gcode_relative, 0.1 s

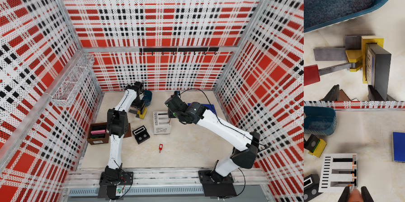R 312 -52 287, 71 7 -70, 7 -100 -3, 14. L 468 190 113, 19 -1 -98, -35 -93 -6, 37. Camera -138 87 896, 65 -1 -76, -1 -100 0

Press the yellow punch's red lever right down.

T1 G91 G1 X0.0 Y0.0 Z0.0 A0.0 B0.0 C0.0 S0.0
T2 G91 G1 X-0.9 Y-2.9 Z5.9 A-0.8 B-0.6 C-0.2 S37.0
